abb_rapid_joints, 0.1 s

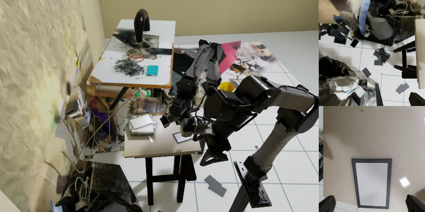R joints 52 119 94 -58 0 38, 255 27 61, 6 9 -99, 24 -97 -7, 92. L joints 13 75 99 -84 7 12, 273 355 322, 50 0 -86, 0 -100 -1, 92. Camera 440 771 882, -7 -75 -66, -100 10 0
T_ROB_R: MoveAbsJ [52.4,119.1,94.2,-58.5,0.1,38.4], vmax, fine, tool0;
T_ROB_R: g_MoveTo 92.0;
T_ROB_L: MoveAbsJ [13.0,75.5,99.3,-83.7,7.0,11.6], vmax, fine, tool0;
T_ROB_L: g_MoveTo 92.0;

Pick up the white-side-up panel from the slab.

T_ROB_R: MoveAbsJ [53.1,121.6,95.3,-59.5,0.1,37.1], vmax, fine, tool0;
